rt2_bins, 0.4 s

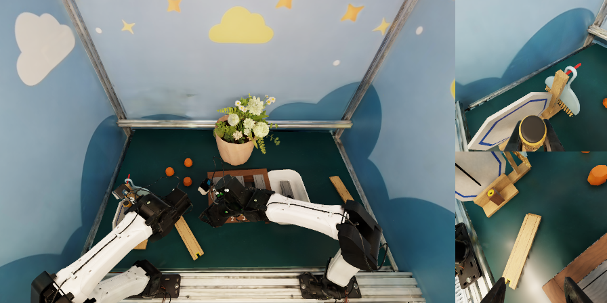R 207 116 146, 16 68 -72, 78 -53 -33, 60. L 190 363 227, 49 76 -42, 84 -55 -1, 19. Camera -125 58 890, 64 -1 -77, 0 -100 2

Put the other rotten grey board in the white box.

0 128 128 128 128 128 128 87 126 131 118 128 128 132 255
